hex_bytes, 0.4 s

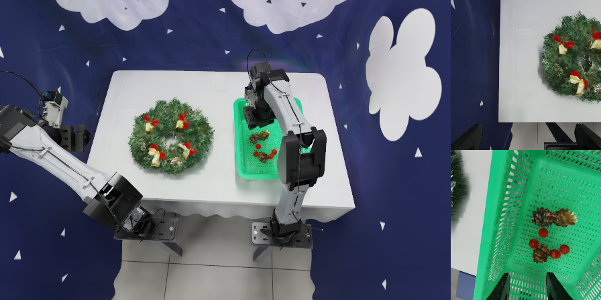R 109 797 506, -9 99 3, 95 8 31, 37. L -424 647 376, 4 83 55, 100 -1 -5, 92. Camera 953, 0 89 46, 100 -1 0

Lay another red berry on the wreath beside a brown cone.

7DF85B9F17A07B988C95D800800800800800800000
